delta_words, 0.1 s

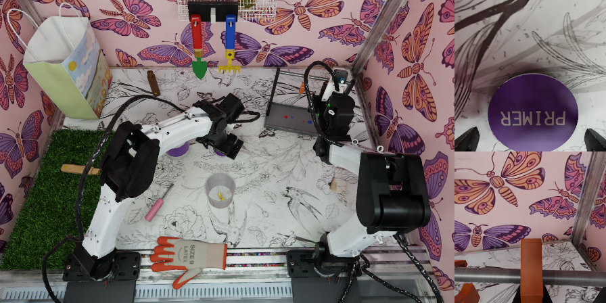R 311 645 575, 16 13 98, 99 0 -16, 10. L -7 819 459, 10 98 18, 87 0 -50, 92. Camera 849, 1 88 48, 100 -2 0

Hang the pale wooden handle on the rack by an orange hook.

R left 27 down 5 near 10 ccw 3 close 10 L left 11 up 53 near 1 tipaway 2 cw 9 tipleft 1 close 5
